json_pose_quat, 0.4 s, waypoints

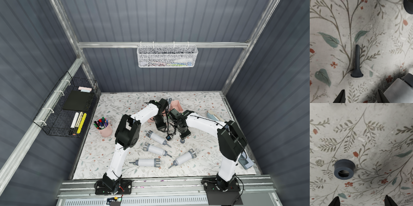R 295 -116 66, 14 -13 -98, 88 47 7, 56. L 345 7 55, -11 -28 -95, -98 -15 16, 38. Camera -127 74 900, 64 -1 -77, -2 -100 0
{"right": {"position": [0.295, -0.116, 0.066], "rotation": [0.097, 0.514, 0.852, -0.020], "gripper": 0.056}, "left": {"position": [0.345, 0.007, 0.055], "rotation": [0.144, 0.757, -0.635, 0.047], "gripper": 0.038}}

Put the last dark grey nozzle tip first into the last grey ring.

{"right": {"position": [0.277, -0.123, 0.060], "rotation": [0.067, 0.509, 0.857, -0.047]}, "left": {"position": [0.350, 0.008, 0.053], "rotation": [0.133, 0.758, -0.637, 0.053]}}
